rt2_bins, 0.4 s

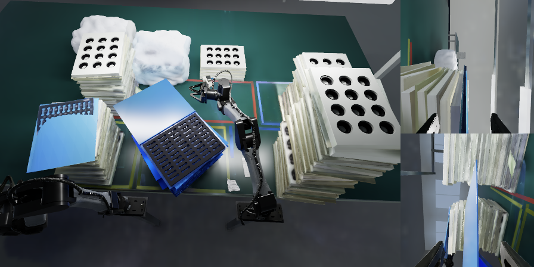R 586 31 277, 17 98 -6, 9 -7 -99, 59. L 45 678 354, 91 41 1, -1 2 100, 54. Camera -139 -22 1142, 48 0 -88, 4 -100 2

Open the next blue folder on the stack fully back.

0 128 128 128 128 128 128 95 128 128 128 128 128 128 107
